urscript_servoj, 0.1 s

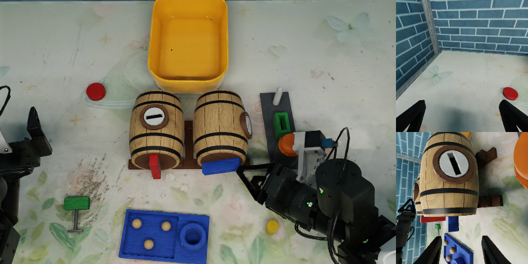R joints 33 83 15 41 -16 62, 267 -83 73, 58 68 -45, -1 -54 -84, 49. L joints -2 88 10 69 -14 -1, 354 334 122, 96 21 -17, 21 -98 -2, 92. Camera 11 4 730, 46 0 -89, 0 -100 0
servoj([0.5676, 1.4424, 0.2577, 0.7134, -0.2755, 1.0827]) # right
rq_move(118) # right
servoj([-0.0289, 1.5441, 0.1681, 1.2010, -0.2487, -0.0187]) # left
rq_move(0) # left

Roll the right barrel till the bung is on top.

servoj([0.5704, 1.4446, 0.2736, 0.7362, -0.2864, 1.0858]) # right
rq_move(119) # right
